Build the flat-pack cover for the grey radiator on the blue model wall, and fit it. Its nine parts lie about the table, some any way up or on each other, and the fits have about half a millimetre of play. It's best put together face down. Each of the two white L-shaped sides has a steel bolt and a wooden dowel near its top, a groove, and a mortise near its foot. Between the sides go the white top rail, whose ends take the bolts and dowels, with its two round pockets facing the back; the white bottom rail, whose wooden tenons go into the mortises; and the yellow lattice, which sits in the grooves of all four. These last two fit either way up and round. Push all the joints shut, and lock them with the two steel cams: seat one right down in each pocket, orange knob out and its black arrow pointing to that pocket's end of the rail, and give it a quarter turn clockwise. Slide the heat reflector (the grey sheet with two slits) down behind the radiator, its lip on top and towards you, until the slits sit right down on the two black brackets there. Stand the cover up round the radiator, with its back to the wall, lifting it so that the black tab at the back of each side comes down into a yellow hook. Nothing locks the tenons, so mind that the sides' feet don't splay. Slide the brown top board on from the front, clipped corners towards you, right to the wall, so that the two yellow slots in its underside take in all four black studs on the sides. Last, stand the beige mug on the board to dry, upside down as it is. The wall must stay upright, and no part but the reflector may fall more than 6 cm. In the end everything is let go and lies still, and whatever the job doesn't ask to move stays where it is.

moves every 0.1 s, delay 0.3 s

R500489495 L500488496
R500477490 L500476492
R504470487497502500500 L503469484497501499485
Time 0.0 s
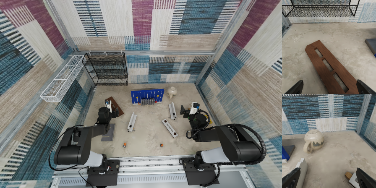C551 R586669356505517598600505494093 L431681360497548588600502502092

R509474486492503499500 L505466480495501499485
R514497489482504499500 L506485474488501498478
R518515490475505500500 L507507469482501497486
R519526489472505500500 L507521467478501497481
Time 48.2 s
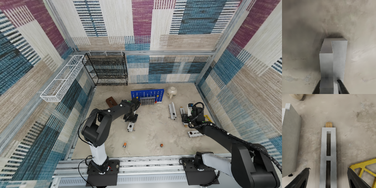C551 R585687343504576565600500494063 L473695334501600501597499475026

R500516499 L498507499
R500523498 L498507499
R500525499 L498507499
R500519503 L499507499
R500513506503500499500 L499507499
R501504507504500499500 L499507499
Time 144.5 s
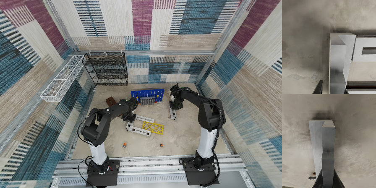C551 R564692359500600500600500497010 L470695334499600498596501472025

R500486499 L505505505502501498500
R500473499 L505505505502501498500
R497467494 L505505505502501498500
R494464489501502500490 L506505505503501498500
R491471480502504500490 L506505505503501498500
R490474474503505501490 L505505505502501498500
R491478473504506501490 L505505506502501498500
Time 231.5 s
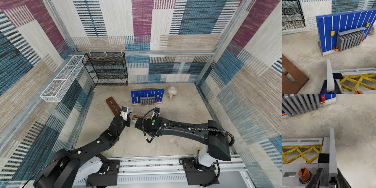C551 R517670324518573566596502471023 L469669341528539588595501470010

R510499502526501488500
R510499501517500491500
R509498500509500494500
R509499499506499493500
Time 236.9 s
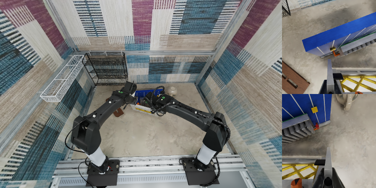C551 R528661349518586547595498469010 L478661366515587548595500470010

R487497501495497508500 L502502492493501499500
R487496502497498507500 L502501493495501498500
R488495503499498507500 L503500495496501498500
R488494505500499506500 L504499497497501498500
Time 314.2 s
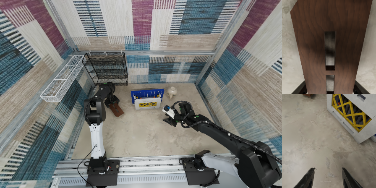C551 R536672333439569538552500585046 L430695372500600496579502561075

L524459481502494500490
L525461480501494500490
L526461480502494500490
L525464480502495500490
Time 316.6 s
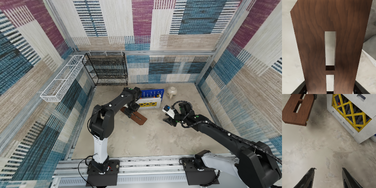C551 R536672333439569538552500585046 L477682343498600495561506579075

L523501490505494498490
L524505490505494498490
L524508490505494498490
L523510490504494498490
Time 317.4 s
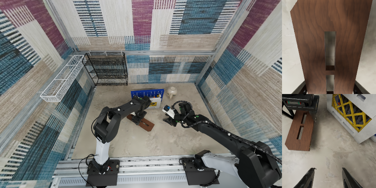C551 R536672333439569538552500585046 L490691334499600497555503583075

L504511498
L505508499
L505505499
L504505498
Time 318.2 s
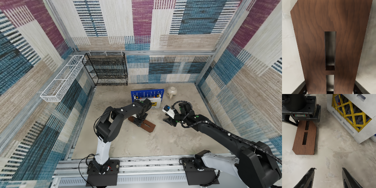C551 R536672333439569538552500585046 L492698334500600499552501585075

L503499497
L502499497
L502499497
L502499497
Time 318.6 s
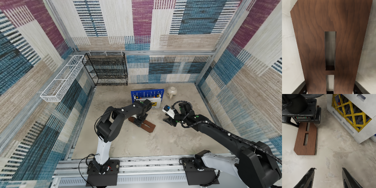C551 R536672333439569538552500585046 L492699334500600500552500585075

L502499497
L502499497
L501499498
L501499498
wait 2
L498499500
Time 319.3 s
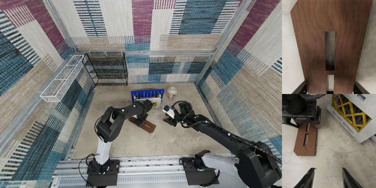C551 R536672333439569538552500585046 L493699334500600500553500585075

L498499500
L498499500
L498499500
hold
L499499499
L499500498
L499500498499500501517
L499500498499500501517
L499500499499500500516
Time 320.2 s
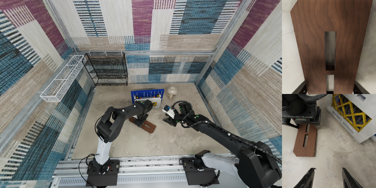C551 R536672333439569538552500585046 L493699334500600500553500585075

hold
hold
hold
L501494501
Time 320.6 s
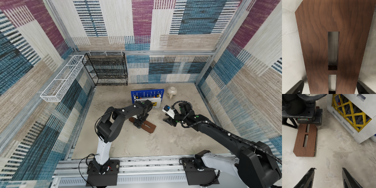C551 R536672333439569538552500585046 L493699333499600499553502585091

L501487501
L499475501501502498500
L497463503502504496500
R487503498 L494463505504509491492
R474507497499500499500 L491466506506513488492
R468509497 L488475505507517486489
R470511501 L488484503507520486493
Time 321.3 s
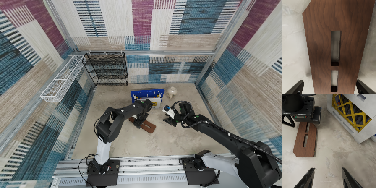C551 R536672333439569538553500585046 L492694332501600498555502584088

R474509506501503499500 L491486505510523485490
R473506508502503500500 L493484509514524483493
R471506507502503500500 L494481511516524483491
R468503509503503501500 L496480513518524483494
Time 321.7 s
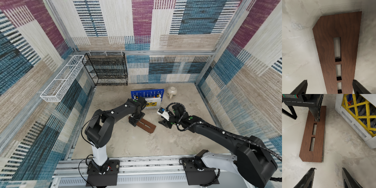C551 R527675329439571534550501587046 L486690331510600499564495577077

R468499511504504502500 L497481514519524485491
R467496513505504503500 L498483513520523486494
R468495513505504503500 L497482513522523487491
R468496512505503503500 L495481513524524487493
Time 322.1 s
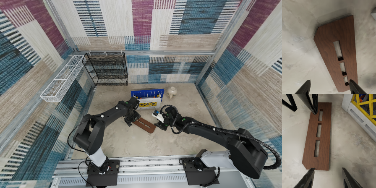C551 R518681327441574532550502587046 L480687330525597504576478561064

R467497511504503503500 L494479515526524488490
R466498510504503503500 L495478516528524489494
R464498510504503504500 L497479516528523490493
R463499510505503504500 L497479516528522491495
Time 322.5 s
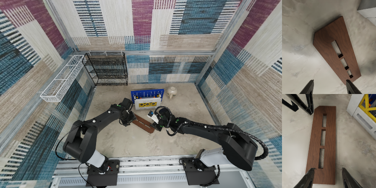C551 R510683327441574533551501586046 L476685330536593511583463542053

R464499510505503504500 L496478517530522492492
R465498510504503504500 L494477517532522493495
R462498509504503505500 L494476516533522494500
R458499509504503505500 L495475517534522495500
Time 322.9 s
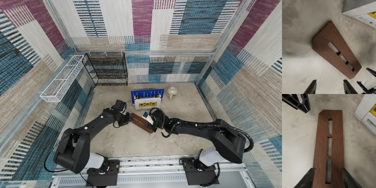C551 R502686327442574534551501586046 L472683330544588519585453523046

R467497508504503505500 L496475517534521497500
R479495509504503504500 L496475517533520498500
R489492510504503504500 L494475517535520499500
R491492510504502504500 L492474517538521500500
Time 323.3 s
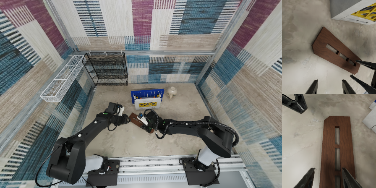C551 R493688326441573534551501586046 L468681330551581528585447498042

R491492509504501503500 L492474515538520501500
R491493508503501503500 L494473516537519502500
R492495507503501502500 L494472516538519503500
R494496504 L493472516539518504500
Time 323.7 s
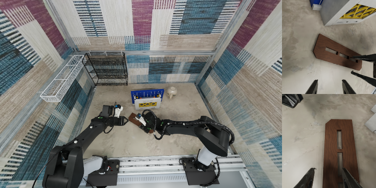C551 R491688327441572536552501585046 L463679330556574537583450475042

R497499502 L491471515541518506500
L490470514542519508500
L489468515544519510500
L489469514545519511500
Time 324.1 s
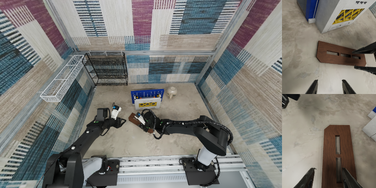C551 R489687329439570538553500585046 L460677331560565546579460453042

L494472512537515509500
L500474512528512506500
L503476512521509504500
L502478511517506503500
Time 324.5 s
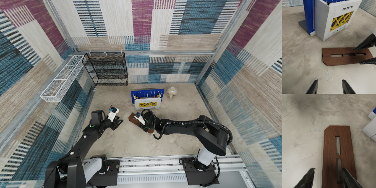C551 R489687329439570538553500585046 L455674331562556555574482435042

L501480511515505502500
L501480510514504501500
L501482510513503501500
L500485508510502501500
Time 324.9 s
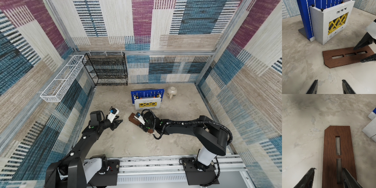C551 R488687329439569538553500585046 L455673332564552557570491429042

L500490506506501501500
L499495504
L499497503
L499498502
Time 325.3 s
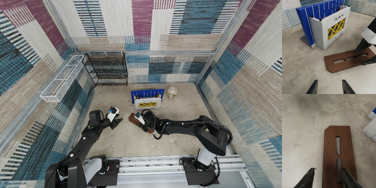C551 R488687329439569538553500585046 L455669334566547559568498426042

L499498502
hold
hold
L500502499
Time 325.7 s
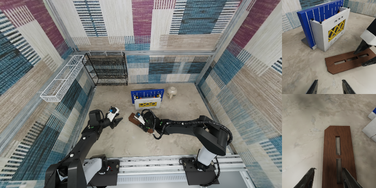C551 R488687329439569538553500585046 L455668334566546560567500426042

L500503499
L500503499
L500503499
L500503499
L500503499
L500503499
L500503499
L500503499
L500503499
R500509499 L500503499
R500516499499500500500 L500503499
R500516498 L500502499
R502516499 L500502499
R503514499 L500502499
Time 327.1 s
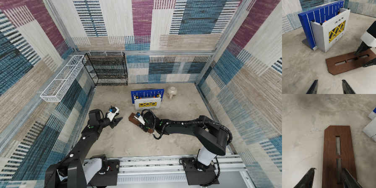C551 R488688329439570538553500585046 L455667335566545560568501426042

R504515499 L500502499
R505516500
R505512500
R505508500
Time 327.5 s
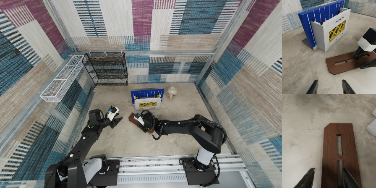C551 R488691329439570538553500585046 L455668335565546560568501426042

R505505499
R505505498
R506506498
R506509498
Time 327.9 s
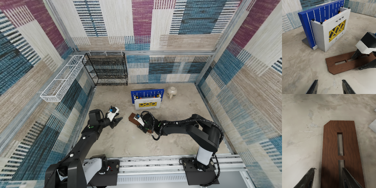C551 R487694329439569538553500585046 L455668335565546560568500426042

R505510498
R502509499
R501509500
R501506500
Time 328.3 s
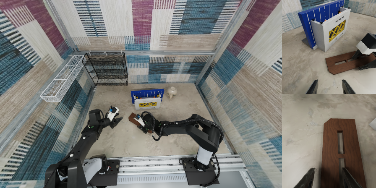C551 R488695328440570538553500585046 L455668335565546560568500426042

R501504500
hold
hold
R501502500500500500460
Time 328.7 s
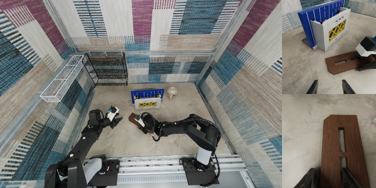C551 R488697328440570538553500585046 L455668334565546560568500426042

R501502500500500500460
R502502499499500500469
R502502499499500500469
R502502499499500500469
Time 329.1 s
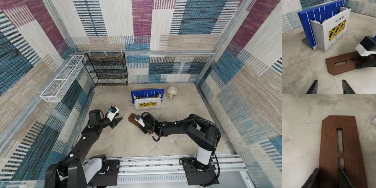C551 R488697329439570538553499585031 L455668334565546560568500426042

R502502499
R501502499
R501502499
R501502499
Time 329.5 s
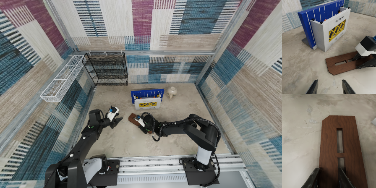C551 R488697329439569539553499585031 L455668334565546560568500426042

R501502499
R501502499
R501502499
R501502499
R501502499
R501502499
R501491500
R501480500
R503465501500498499490
R504450502500497498490
R504435506501493497490
R502423510504490498490
R503420511505487498490
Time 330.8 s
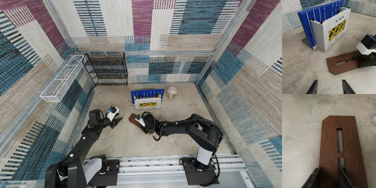C551 R490696328440572536553501585031 L455668334565546560568500426042

R506425508504485497490
R508438503503485496490
R509447500502486496490
R511450498502484496490
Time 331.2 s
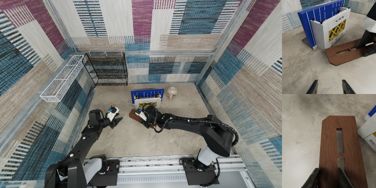C551 R492678332440574531547501588031 L455668334565546560568500426042

R511446500503483497490
R511444503504482500490
R511448502503481501490
R512456499502481501490
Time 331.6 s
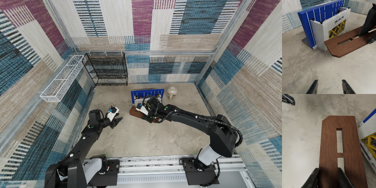C551 R495668334441578523537501593031 L455668334565546560568500426042

R511462498501481501490
R511470499501480502490
R513476499500478503490
R514486500501478505490
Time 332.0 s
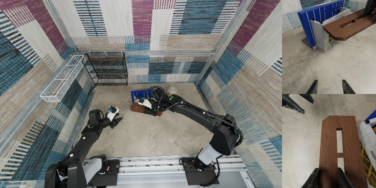C551 R500654339438577515524501597031 L455668334565546560568500426042

R513492500501478507490
R507493495502482507490
R502493495503484507490
R499491496504486508490
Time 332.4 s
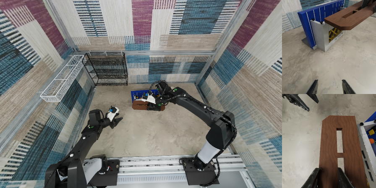C551 R505653342435576505511503599031 L455668334565546560568500426042

R499492497503488507490
R499493497502490506490
R498494498502493505490
R496492498502494504490
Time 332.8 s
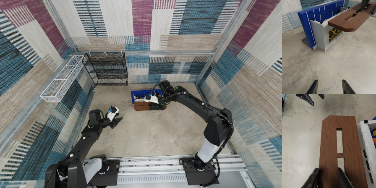C551 R507656344432573498500503600031 L455668334565546560568500426042

R496492499502494504490
R496494501502495504490
R496493502502496504490
R495489501503496504490
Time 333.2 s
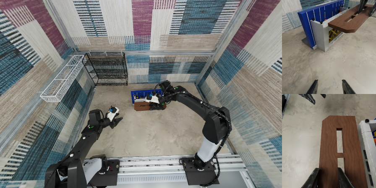C551 R508657345431572495496503600031 L455668334565546560568500426042

R494486499503496504490
R494485498503496504490
R495485498503496504490
R495485498503496503490
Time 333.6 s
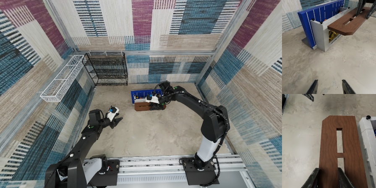C551 R509660346430572494496504600031 L455668334565546560568500426042

R495485498503496503490
R495486498502497503490
R497491497501498502490
R499496496
R500498497
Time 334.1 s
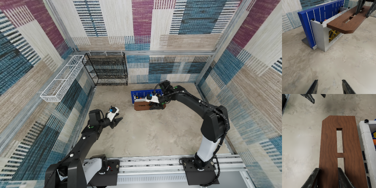C551 R508658346429570495494501600031 L455668334565546560568500426042

R501498498
R500497499
R500497500
R500497500
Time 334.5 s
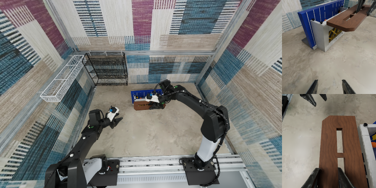C551 R508657346429570494493501600031 L455668334565546560568500426042

R500497500
R500497500
R500497500
R500497500
R500497500
R500497500
R500497500
R500498500
R500498500
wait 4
